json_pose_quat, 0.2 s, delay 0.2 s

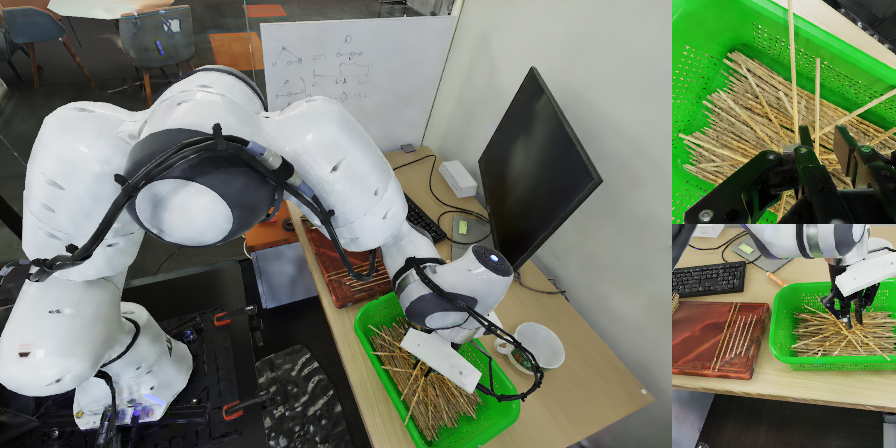R 551 -164 141, -15 -12 -98, -58 82 -1, 24. Camera 249 -327 875, 25 62 -74, 95 -31 6
{"arm": {"position": [0.551, -0.164, 0.141], "rotation": [0.088, 0.301, -0.949, 0.034], "gripper": 0.024}}

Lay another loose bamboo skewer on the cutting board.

{"arm": {"position": [0.531, -0.191, 0.136], "rotation": [0.096, 0.331, -0.938, 0.033]}}
